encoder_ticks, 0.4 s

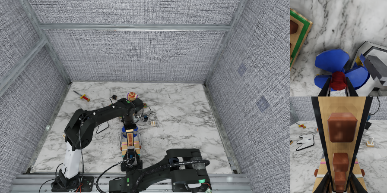R joints 96 103 53 -33 77 86, 134 8 108, 96 12 -24, 11 -99 -5, 31. L joints -43 121 95 -64 0 28, 294 28 45, 0 0 -100, -95 -32 0, 24. Camera -128 -60 869, 64 -1 -77, 0 -100 1
3137,3219,2653,1671,2923,3024,31,1561,3422,3128,1322,2047,2371,24

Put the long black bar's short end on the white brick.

3137,3261,2673,1652,2947,3036,0,1561,3422,3128,1322,2047,2371,0
